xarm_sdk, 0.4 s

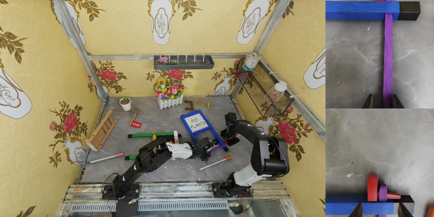R 275 -361 55, 10 -19 -98, -93 -37 -2, 42. L 223 -220 26, 31 -59 -74, -92 -39 -7, 25. Camera -140 64 889, 65 0 -76, -1 -100 -1
right.set_servo_cartesian([275.5, -360.7, 54.9, -178.6, -12.6, -68.3])
right.set_gripper_position(382)
left.set_servo_cartesian([222.9, -219.5, 26.3, -174.7, -41.7, -70.7])
left.set_gripper_position(228)

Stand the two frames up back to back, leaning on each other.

right.set_servo_cartesian([279.8, -362.0, 63.2, -177.1, -13.3, -68.7])
right.set_gripper_position(387)
left.set_servo_cartesian([220.9, -225.3, 50.7, -175.1, -44.3, -71.0])
left.set_gripper_position(234)
